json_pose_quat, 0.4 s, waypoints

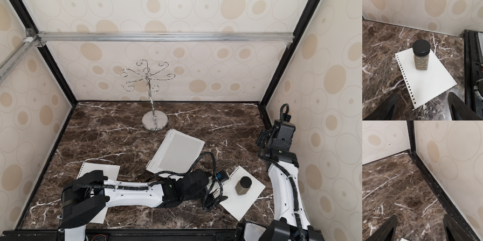R 333 -441 222, 70 -39 -60, -49 -87 0, 65. L 161 -221 131, 25 -82 -51, -96 -29 0, 71. Camera -124 -57 886, 64 -2 -77, -1 -100 1
{"right": {"position": [0.333, -0.441, 0.222], "rotation": [0.113, 0.864, -0.227, 0.435], "gripper": 0.065}, "left": {"position": [0.161, -0.221, 0.131], "rotation": [0.294, 0.699, -0.519, 0.395], "gripper": 0.071}}

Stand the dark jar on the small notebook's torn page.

{"right": {"position": [0.332, -0.441, 0.222], "rotation": [0.113, 0.864, -0.227, 0.434], "gripper": 0.066}, "left": {"position": [0.154, -0.198, 0.134], "rotation": [0.289, 0.701, -0.523, 0.389], "gripper": 0.072}}
